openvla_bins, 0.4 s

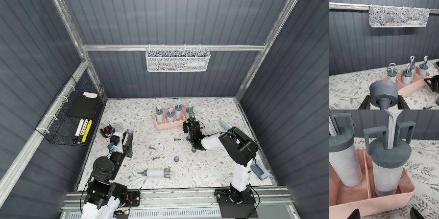R 175 85 998, -1 -48 88, 100 -6 -2, 60. L -171 121 669, 28 -76 58, 96 21 -19, 31. Camera 900, 0 -64 -77

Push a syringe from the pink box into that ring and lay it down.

128 128 128 129 129 128 163 128 128 127 128 128 128 54
